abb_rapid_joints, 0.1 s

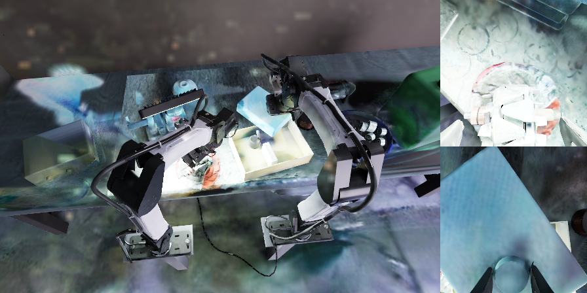R joints 4 85 79 -55 -2 -1, 366 -193 208, 48 8 -87, 12 -99 -3, 34. L joints -41 95 71 -64 -29 -85, 279 95 119, 35 36 -87, 70 -71 -2, 91. Camera -177 32 854, 54 -3 -84, -10 -100 -2
T_ROB_R: MoveAbsJ [4.5,85.4,79.2,-54.8,-2.1,-1.1], vmax, fine, tool0;
T_ROB_R: g_MoveTo 33.9;
T_ROB_L: MoveAbsJ [-41.3,95.3,71.0,-64.4,-29.4,-84.9], vmax, fine, tool0;
T_ROB_L: g_MoveTo 91.1;

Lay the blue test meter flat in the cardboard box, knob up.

T_ROB_R: MoveAbsJ [0.1,75.9,71.6,-58.1,8.3,18.3], vmax, fine, tool0;
T_ROB_R: g_MoveTo 0.0;
T_ROB_L: g_MoveTo 91.8;
